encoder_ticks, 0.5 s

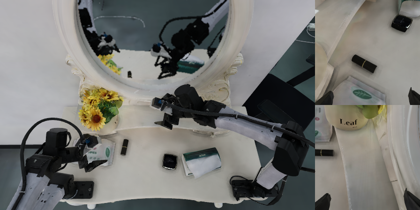R joints 51 101 79 -18 -12 -27, 285 17 194, 29 72 -63, 96 -19 22, 91. L joints -9 33 23 -46 45 45, 139 259 130, 29 -75 -59, -93 -37 1, 91. Camera -91 37 928, 49 -2 -87, -1 -100 1
2632,3202,2942,1846,1906,1740,91,1947,2425,2311,1520,2557,2566,91

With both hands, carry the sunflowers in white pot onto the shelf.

2697,3501,3030,2295,1778,1951,92,2352,2604,2313,1568,2834,2867,92
